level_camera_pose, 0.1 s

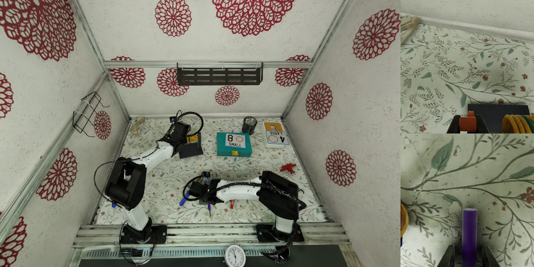R 40 871 296, -4 95 31, 100 1 9, 27. L -136 716 579, -19 61 77, 97 1 24, 14. Camera 885, 0 77 64, 100 0 0
R510718324496595531600501509027 L466679395481561577597501524014

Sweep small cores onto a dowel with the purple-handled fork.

R511719323498596528600500509027 L466679396480559578597500524011
